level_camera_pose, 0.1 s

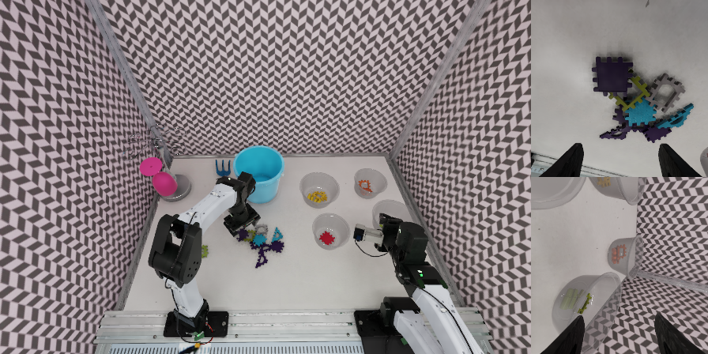R 392 736 381, 7 49 87, 2 -87 48, 63. L -84 795 391, 12 99 -7, 79 -5 61, 68. Camera 892, -1 78 63, 100 1 0
R598684345507549587502413548063 L479699348512599493579495561068

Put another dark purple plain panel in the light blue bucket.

R598683345508547588503412547064 L479700348513599493580494560069
